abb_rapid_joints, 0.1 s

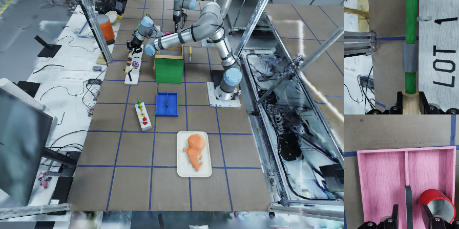R joints 74 -95 133 -130 -89 -194, 399 -345 94, 0 0 -100, 4 100 0, 32. L joints -105 -128 -81 -29 99 79, 781 76 162, 55 2 -83, -83 0 -55, 24. Camera 455 1131 1014, -2 -48 -87, -100 -1 3
T_ROB_R: MoveAbsJ [74.2,-95.2,133.2,-130.1,-89.3,-193.6], vmax, fine, tool0;
T_ROB_R: g_MoveTo 31.8;
T_ROB_L: MoveAbsJ [-104.8,-127.9,-80.6,-29.3,99.3,78.7], vmax, fine, tool0;
T_ROB_L: g_MoveTo 24.1;

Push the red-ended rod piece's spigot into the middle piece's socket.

T_ROB_R: g_MoveTo 32.3;
T_ROB_L: MoveAbsJ [-104.5,-128.3,-80.9,-28.9,98.6,78.6], vmax, fine, tool0;
T_ROB_L: g_MoveTo 0.0;
